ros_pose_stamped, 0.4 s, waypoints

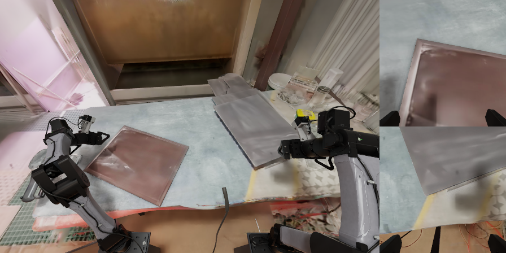R 272 -369 303, 48 -1 -88, -1 -100 1, 92. L 465 528 165, 69 -35 -64, -28 -94 20, 91. Camera -54 19 825, 66 2 -75, 1 -100 -2
right_pose: {position: {x: 0.2722, y: -0.3685, z: 0.3031}, orientation: {x: 0.969, y: -0.002, z: 0.247, w: 0.004}}
right_gripper: {position: 0.0920}
left_pose: {position: {x: 0.4648, y: 0.5275, z: 0.1655}, orientation: {x: 0.901, y: -0.090, z: 0.395, w: 0.152}}
left_gripper: {position: 0.0914}

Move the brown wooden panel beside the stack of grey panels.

right_pose: {position: {x: 0.2720, y: -0.3684, z: 0.3031}, orientation: {x: 0.969, y: -0.002, z: 0.247, w: 0.004}}
left_pose: {position: {x: 0.5181, y: 0.5508, z: 0.0986}, orientation: {x: 0.909, y: -0.082, z: 0.375, w: 0.163}}
left_gripper: {position: 0.0920}
